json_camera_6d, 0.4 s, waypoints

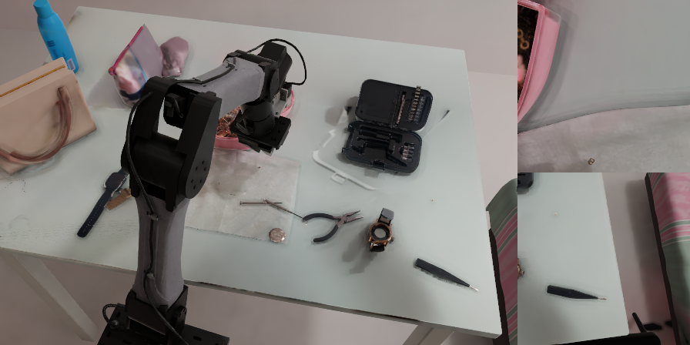R 397 27 644, 14 16 98, 95 26 -18, 92. L 12 -50 1000, 11 45 89, 90 33 -28, 22. Camera 843, -1 -58 -81
{"right": {"position": [0.397, 0.027, 0.644], "rotation": [0.281, -0.952, 0.117, 0.950, 0.259, -0.178], "gripper": 0.092}, "left": {"position": [0.012, -0.050, 1.000], "rotation": [0.424, -0.827, 0.370, 0.899, 0.334, -0.282], "gripper": 0.022}}

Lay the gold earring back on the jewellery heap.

{"right": {"position": [0.397, 0.027, 0.644], "rotation": [0.281, -0.953, 0.117, 0.950, 0.259, -0.177], "gripper": 0.092}, "left": {"position": [-0.005, -0.036, 0.989], "rotation": [0.396, -0.845, 0.359, 0.914, 0.325, -0.243], "gripper": 0.020}}
